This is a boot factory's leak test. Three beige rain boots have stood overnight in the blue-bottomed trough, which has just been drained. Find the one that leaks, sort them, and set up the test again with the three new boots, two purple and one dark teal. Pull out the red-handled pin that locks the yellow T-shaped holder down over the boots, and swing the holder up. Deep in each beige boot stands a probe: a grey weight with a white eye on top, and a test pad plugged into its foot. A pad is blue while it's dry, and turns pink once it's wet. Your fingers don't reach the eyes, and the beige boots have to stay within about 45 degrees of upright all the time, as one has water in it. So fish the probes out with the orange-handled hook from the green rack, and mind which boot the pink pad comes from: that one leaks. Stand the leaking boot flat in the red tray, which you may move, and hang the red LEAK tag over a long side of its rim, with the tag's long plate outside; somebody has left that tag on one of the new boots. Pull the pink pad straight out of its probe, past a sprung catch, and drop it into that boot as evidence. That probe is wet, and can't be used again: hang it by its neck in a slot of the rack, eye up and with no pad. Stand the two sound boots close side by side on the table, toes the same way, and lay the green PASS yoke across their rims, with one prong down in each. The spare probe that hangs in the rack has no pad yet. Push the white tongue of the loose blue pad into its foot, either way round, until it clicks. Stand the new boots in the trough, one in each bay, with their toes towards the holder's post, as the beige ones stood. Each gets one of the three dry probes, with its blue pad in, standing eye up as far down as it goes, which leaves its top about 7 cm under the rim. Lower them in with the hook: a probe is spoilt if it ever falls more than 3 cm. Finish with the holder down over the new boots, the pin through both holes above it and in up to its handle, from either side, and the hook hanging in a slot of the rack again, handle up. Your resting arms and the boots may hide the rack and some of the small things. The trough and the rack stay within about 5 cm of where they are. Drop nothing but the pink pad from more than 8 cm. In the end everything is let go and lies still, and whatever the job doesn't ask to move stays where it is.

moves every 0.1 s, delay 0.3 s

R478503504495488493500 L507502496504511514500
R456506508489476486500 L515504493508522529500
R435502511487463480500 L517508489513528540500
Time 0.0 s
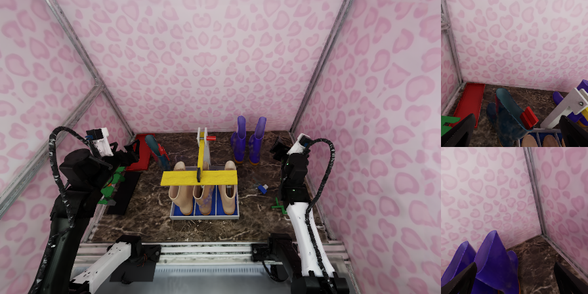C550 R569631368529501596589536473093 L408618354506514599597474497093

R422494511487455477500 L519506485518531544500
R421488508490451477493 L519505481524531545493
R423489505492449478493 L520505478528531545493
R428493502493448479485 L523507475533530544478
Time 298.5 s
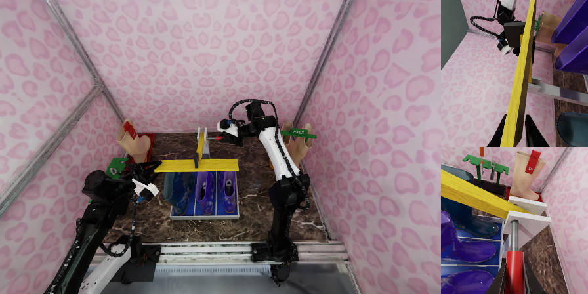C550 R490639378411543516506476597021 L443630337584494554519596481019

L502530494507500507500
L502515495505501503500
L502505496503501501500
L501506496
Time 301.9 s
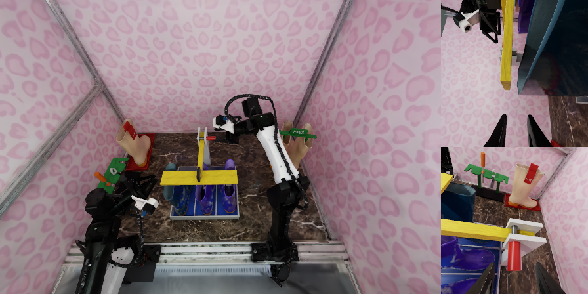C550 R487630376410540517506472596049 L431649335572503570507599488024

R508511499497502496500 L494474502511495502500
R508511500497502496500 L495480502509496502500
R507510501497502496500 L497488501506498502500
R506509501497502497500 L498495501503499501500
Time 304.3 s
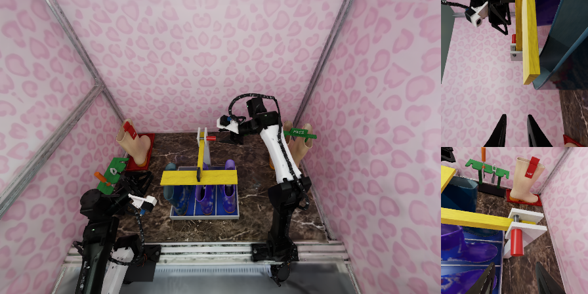C550 R491632375412544517506475597049 L429642336568498573505600498024

done
